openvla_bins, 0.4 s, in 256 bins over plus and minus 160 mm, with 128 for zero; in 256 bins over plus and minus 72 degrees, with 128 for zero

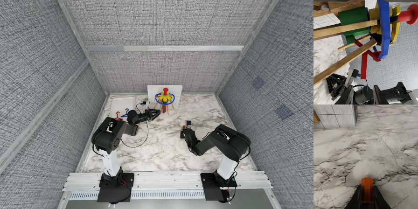R 226 193 857, 0 -37 93, 100 2 1, 17. L 14 55 740, 94 -31 13, -2 -43 -90, 32. Camera 796, 0 -64 -77

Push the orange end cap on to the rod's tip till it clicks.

109 78 105 142 121 98 0 120 124 121 181 106 136 71
